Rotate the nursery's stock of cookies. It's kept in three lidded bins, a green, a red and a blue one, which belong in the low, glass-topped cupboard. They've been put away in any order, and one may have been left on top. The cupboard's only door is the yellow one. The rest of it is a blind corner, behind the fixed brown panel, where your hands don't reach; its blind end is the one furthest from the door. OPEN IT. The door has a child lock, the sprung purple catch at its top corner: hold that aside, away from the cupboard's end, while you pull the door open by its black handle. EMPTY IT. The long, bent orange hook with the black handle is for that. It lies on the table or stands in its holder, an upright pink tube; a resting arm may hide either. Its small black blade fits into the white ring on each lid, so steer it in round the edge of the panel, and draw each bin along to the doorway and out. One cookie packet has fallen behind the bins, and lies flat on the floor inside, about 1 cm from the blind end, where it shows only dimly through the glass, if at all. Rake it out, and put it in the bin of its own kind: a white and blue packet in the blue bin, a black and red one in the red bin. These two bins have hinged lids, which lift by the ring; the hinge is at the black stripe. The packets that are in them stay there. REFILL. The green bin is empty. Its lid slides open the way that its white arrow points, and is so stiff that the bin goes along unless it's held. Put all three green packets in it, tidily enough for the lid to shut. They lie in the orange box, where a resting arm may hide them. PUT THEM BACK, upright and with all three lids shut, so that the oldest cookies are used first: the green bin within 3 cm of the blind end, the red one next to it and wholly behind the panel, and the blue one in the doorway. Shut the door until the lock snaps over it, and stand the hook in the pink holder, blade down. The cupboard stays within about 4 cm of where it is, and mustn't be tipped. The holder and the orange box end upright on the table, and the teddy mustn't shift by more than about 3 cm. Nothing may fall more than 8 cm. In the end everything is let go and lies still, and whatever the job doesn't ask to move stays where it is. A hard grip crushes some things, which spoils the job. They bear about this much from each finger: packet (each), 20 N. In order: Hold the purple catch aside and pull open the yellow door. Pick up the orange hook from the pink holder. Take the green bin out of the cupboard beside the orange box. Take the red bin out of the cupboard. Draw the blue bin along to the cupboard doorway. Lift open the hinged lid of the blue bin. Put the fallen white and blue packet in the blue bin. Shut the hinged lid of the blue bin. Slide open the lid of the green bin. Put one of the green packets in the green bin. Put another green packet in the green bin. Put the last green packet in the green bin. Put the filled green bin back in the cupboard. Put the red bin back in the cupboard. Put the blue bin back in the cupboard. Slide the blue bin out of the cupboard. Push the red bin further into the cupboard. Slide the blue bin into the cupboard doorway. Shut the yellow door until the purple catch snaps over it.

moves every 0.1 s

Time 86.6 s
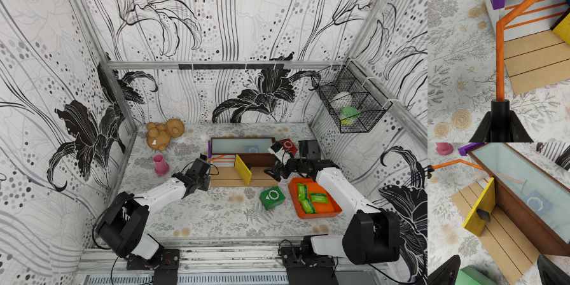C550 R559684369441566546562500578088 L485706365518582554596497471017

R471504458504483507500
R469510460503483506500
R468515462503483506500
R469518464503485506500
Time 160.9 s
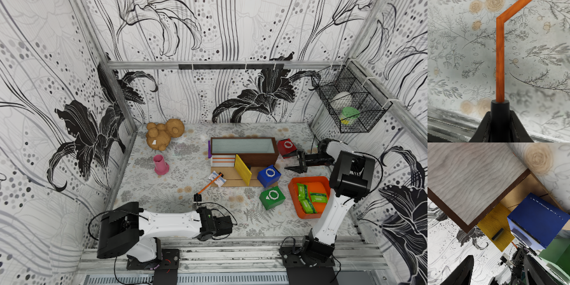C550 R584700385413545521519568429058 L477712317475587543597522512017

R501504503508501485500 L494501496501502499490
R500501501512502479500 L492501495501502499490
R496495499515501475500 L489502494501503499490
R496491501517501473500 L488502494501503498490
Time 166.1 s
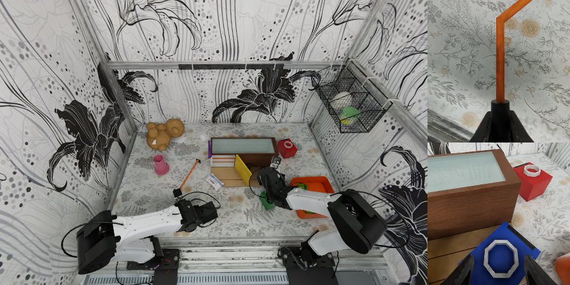C550 R567705375521552583597501474058 L467710324478587544591502542017

R502510509
R502510508498499500500
R502510507
R501508505
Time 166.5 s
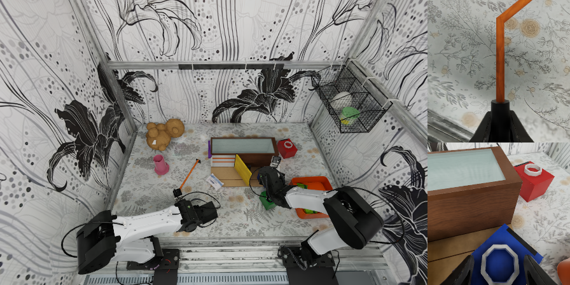C550 R568707376522552583597500475058 L467710324478587544591502542017

R500507504
R500505503498499501495
R500506503498499501495
R500506503498499501492
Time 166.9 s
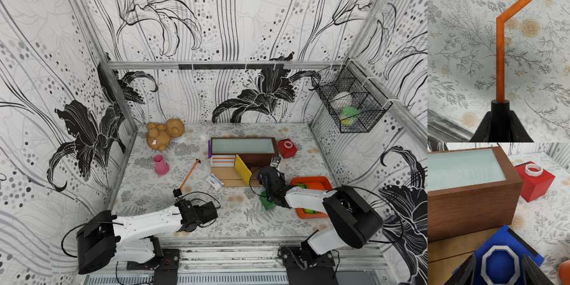C550 R568707377521552583597500475052 L467710324478587544591502542017

R501506503498500501492
R500504502498500501492
R499502502499500501492
R499499502500500501492
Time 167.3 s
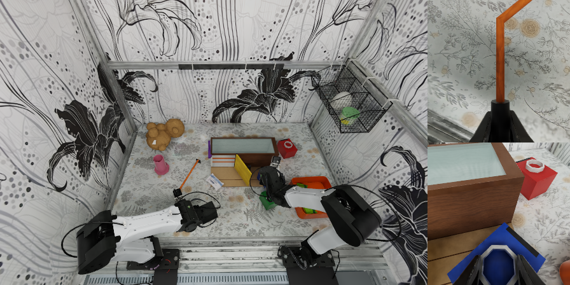C550 R568709377521553582597500475042 L467710324478587544591502542017

R499499502500500500492
R499499502500500500495
R499499502500500500495
R499499501500500500506
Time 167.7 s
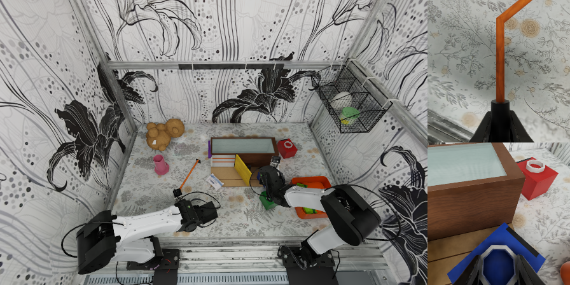C550 R568709377521554582597500475042 L467710324478587544591502542017

hold
hold
hold
R499502498497499503500
R498505496494498505500
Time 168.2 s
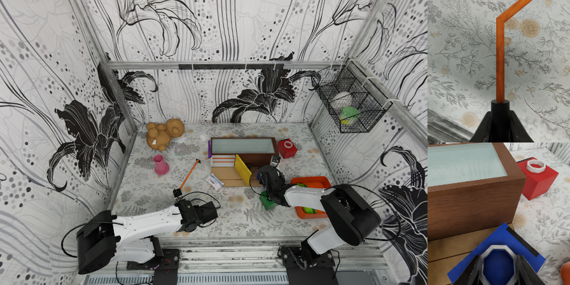C550 R568709378521554581597500475042 L467710324478587544591502542017

R498505495490498511500
R498504492487498516500
R499502491485498520500
R498501491485497521500
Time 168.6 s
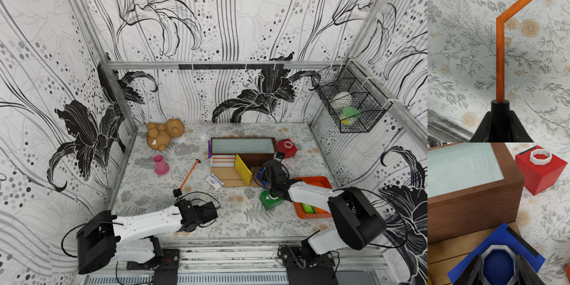C550 R569707379512563577596512475042 L467710324478587544591502542017

R498500491485497521500
R498499491485497522500
R498498492485498522500
R498498492485498522500
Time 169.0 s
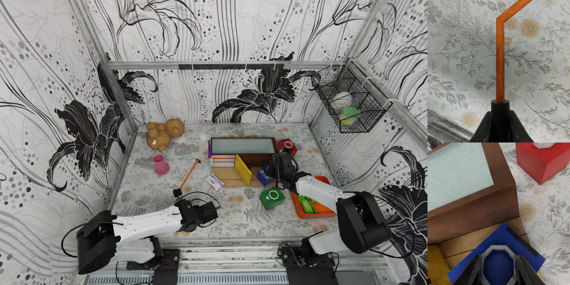C550 R570705380500572570593526473042 L467710324478587544591502542017

R498498492486498522500
R498497492486498522500
R499497493487498521500
R499497494487497521500
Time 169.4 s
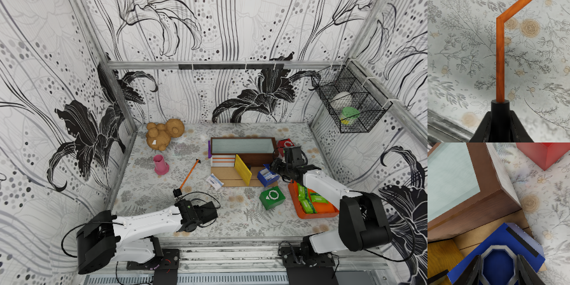C550 R572703380485578560585541468042 L467710324478587544591502542017

R498497497487497521500
R497497498488497521500
R496498496491497516500
R496499496492498514500
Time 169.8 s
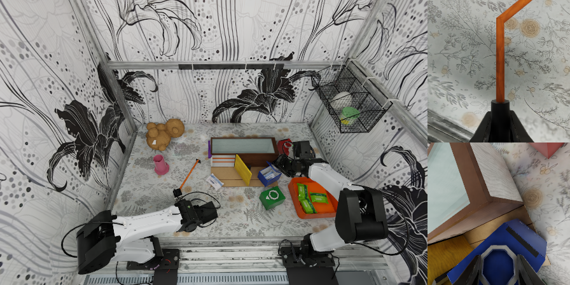C550 R574702381471580552577552462042 L467710324478587544591502542017

R496499496493498513500
R498499499492499513500
R498499498494499511500
R497500498496499507500
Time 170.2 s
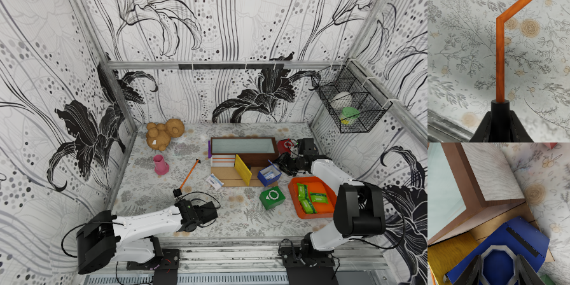C550 R575702382462580547570558459042 L467710324478587544591502542017

R495500496497499504500
R495500496498499503500
R495500496498499503500
R495500496498499503500
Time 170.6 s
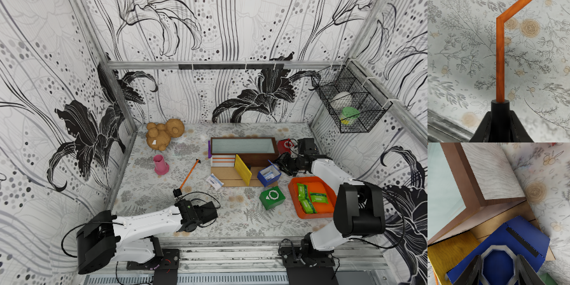C550 R575702381461579546569559458042 L467710324478587544591502542017

R496500497
R497501498
R498501499
R499501499
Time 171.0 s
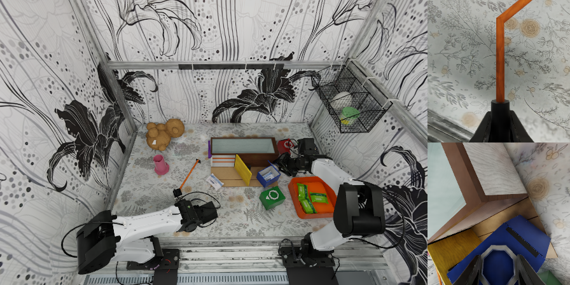C550 R574701381459579545568560458042 L467710324478587544591502542017

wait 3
R499500498499499502500
R498500497497498505500
R499499497494498511500
R501499498491498514500
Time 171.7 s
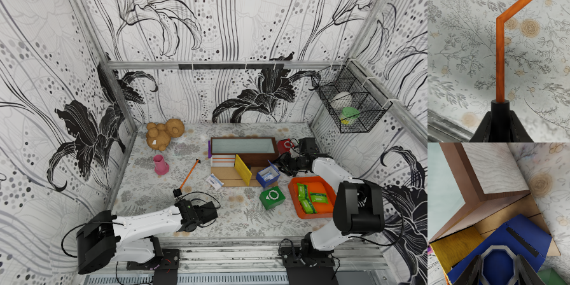C550 R574701381454578542565562456042 L467710324478587544591502542017

R503499499490498517500
R503498499490498518500
R503499498490498518500
R504499498490498517500
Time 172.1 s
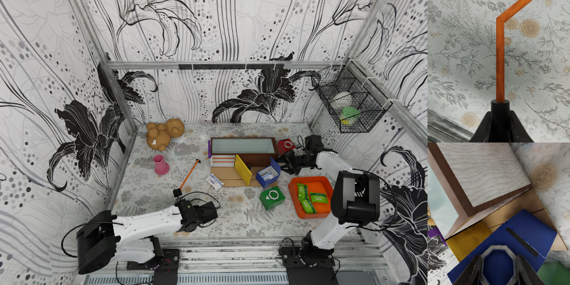C550 R576701382440572534552568448042 L467710324478587544591502542017

R504499498490497517500
R504499499490497518500
R504500498490498518500
R504500498490498518500
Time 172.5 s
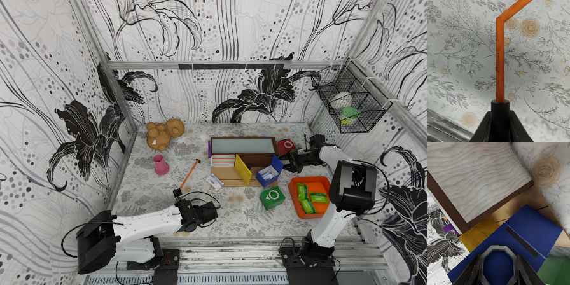C550 R578701384427563527539570440042 L467710324478587544591502542017

R504500497491498517500
R504500497491498517500
R504501497492498515500
R504501497492499514500
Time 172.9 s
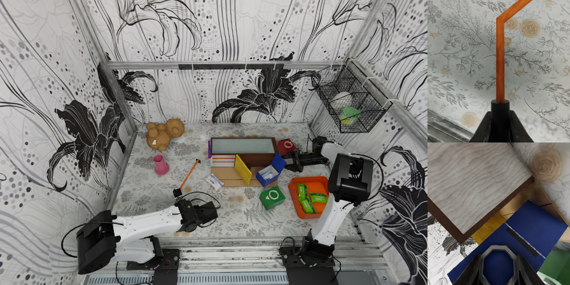C550 R579702385419554522529570434042 L467710324478587544591502542017

R503501497494499511500
R501501495497499507500
R500500495498499503500
R499500495
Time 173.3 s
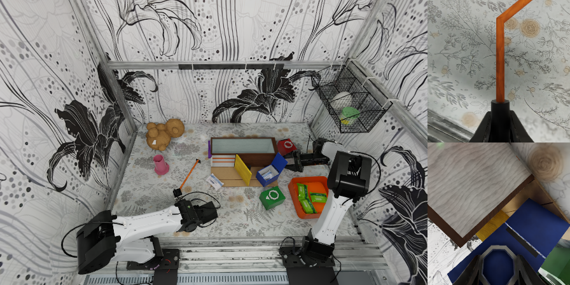C550 R580702386415548520523569432042 L467710324478587544591502542017

R499500495
R499500495
R500500495
R500500496
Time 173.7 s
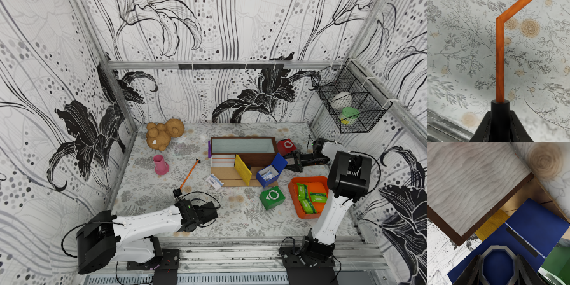C550 R580702385414548519524569432042 L467710324478587544591502542017

R500500497
hold
hold
hold
